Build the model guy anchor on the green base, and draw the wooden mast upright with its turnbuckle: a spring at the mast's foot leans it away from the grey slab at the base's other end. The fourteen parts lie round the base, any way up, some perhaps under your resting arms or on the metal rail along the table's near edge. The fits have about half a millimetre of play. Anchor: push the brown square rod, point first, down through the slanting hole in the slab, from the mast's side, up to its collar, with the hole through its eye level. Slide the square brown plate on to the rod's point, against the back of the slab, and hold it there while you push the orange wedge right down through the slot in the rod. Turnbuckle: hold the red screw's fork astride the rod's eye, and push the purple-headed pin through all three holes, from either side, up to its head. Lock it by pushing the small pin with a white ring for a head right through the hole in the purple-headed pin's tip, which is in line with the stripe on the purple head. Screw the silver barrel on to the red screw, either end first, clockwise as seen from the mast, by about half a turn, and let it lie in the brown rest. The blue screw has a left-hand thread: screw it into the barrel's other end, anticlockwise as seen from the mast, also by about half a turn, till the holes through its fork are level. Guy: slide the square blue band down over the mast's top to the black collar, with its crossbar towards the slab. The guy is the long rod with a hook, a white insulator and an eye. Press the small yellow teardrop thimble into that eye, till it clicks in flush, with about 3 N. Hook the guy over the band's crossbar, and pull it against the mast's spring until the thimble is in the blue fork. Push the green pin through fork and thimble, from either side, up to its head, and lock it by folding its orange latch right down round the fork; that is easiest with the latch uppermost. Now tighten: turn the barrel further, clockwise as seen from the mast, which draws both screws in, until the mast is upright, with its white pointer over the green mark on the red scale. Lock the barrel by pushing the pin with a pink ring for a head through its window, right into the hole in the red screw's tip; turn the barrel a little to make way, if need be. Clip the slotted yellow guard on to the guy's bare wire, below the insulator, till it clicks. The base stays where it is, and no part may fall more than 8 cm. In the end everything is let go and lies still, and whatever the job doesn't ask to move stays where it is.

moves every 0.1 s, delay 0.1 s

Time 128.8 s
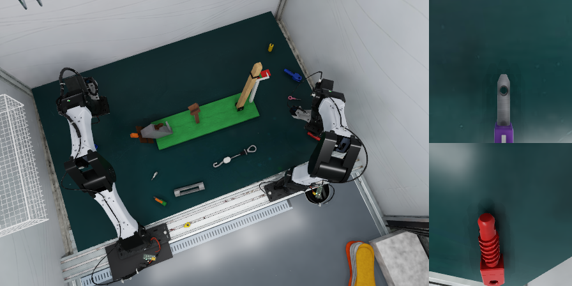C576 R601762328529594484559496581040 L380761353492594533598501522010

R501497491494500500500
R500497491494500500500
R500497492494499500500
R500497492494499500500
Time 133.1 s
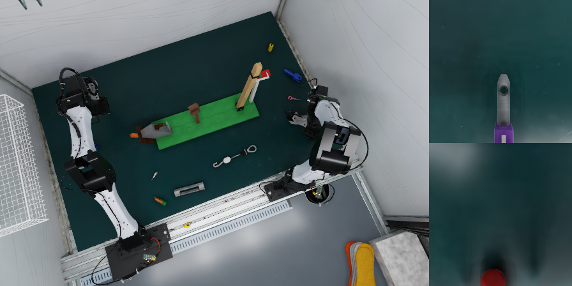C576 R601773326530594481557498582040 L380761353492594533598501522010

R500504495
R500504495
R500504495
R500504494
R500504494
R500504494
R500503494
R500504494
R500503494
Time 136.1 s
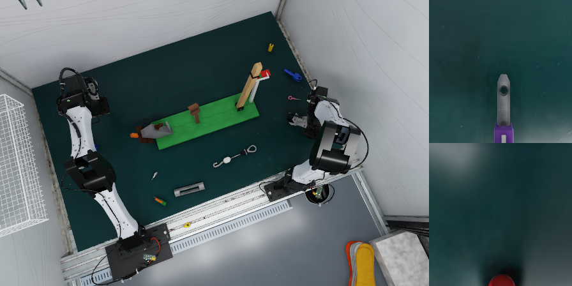C576 R601774325531593480556499583016 L380761353492594533598501522010

R499501500500501501485
R499501500500501501485
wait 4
R500486500
R500471500
R500471500
R500477501
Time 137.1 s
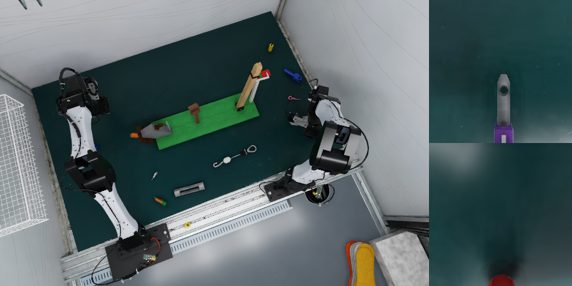C576 R602771325530593478556501583016 L380761353492594533598501522010

R499485498
R499490498
R499490501
R500491502503500499490
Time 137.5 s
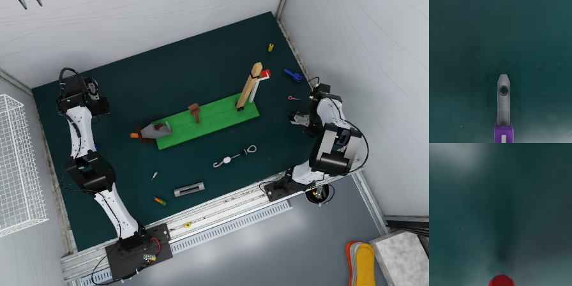C576 R601769324530593477556502583016 L380761353492594533598501522010

R500491502503500499490
R500491503503500499490
R500491503503500499490
R500491503503500500490
R500491503503500500490
R500491503503500499490
R500491503503500499490
R500491503503500499490
R500491503503500499490
R500491503503500499490
R500491503503500500490
R500491503503500500490
R500491503503500500490
R500491503503500499490
R500491503503500499490
R500491503503500499490
R500491503503500499490
R500491503503500499490
R500491503503500499490
R500493503
R500496502
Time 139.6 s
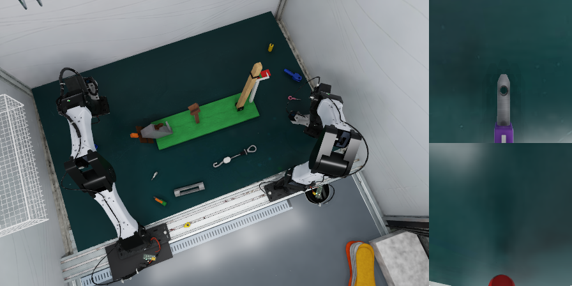C576 R601767324530593479556501583016 L380761353492594533598501522010

hold
hold
R500491510506502499490 L510495491500497498491
R500483519511504497490 L521489482501494496491
R500477526515506496490 L528482476502491494491
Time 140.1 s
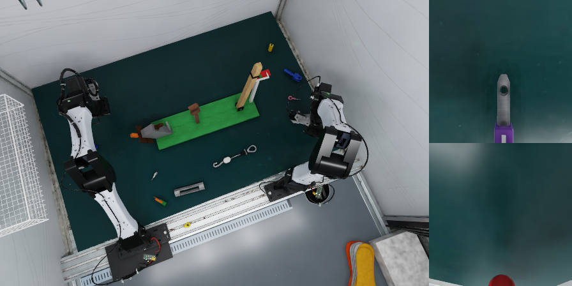C576 R602766325530593480557499582016 L381763351492595531597500523010

R498474528517506496490 L531465481507491494491
R496474527517506497490 L533457488511491494491
R496476526516506497490 L532460488512492493491
R495474527517507498490 L534466487511492491491
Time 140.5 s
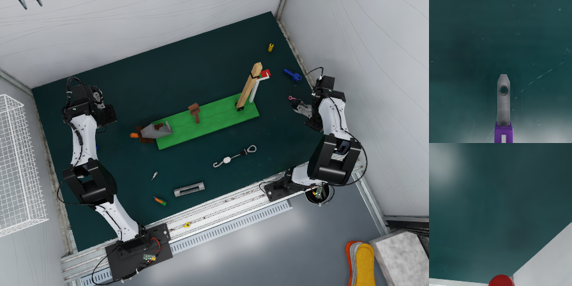C576 R602758333534594494561483577016 L390757342495595532595495531010

R494473528518507498490 L535471486511493490491
R493473527518507499490 L535472488511494490491
R492472527519507499490 L537471488512495489491
R491471528519507500490 L539469490513496489491
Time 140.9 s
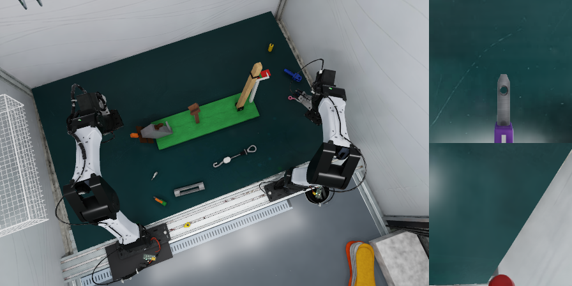C576 R600750340536593507565470569016 L400751335500592538592485537010

R490471528519506500490 L538470490513497489491
R489469529520506501490 L540472490513498488491
R488468528521506501490 L541474490513499488491
R488468527521506502490 L541477490513499488491
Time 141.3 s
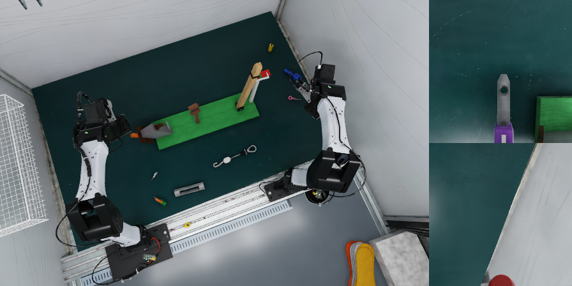C576 R597742346536591519569460561016 L412744329507588547588472538010

R486467528522506503490 L542479489513499487491
R485465530523506503490 L542481489513499487491
R484465530523505504490 L540482489513499487491
R482464530524505505490 L541485488513500486491
